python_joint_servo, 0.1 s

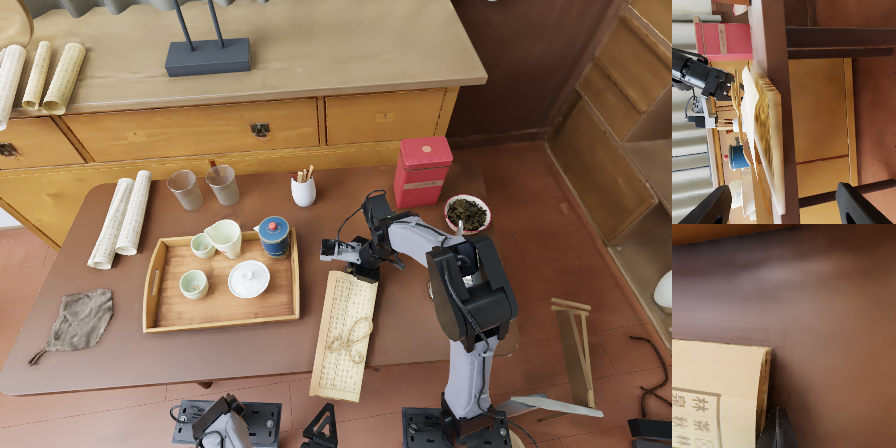R joints 22 113 72 -37 -26 -64, 336 -11 28, 0 49 -87, 100 -3 -2, 0. L joints -132 133 49 -69 -59 -67, 17 25 8, 94 -25 -22, -21 5 -98, 69. Camera -86 -1 883, 55 3 -83, 3 -100 -1
right.servo_j([0.379, 1.977, 1.261, -0.646, -0.458, -1.121])
right.gripper.move(0.000)
left.servo_j([-2.304, 2.329, 0.857, -1.202, -1.032, -1.169])
left.gripper.move(0.069)

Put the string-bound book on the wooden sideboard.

right.servo_j([0.353, 1.959, 1.408, -0.817, -0.465, -1.150])
left.servo_j([-2.192, 2.280, 0.756, -1.039, -1.156, -1.033])
left.gripper.move(0.064)
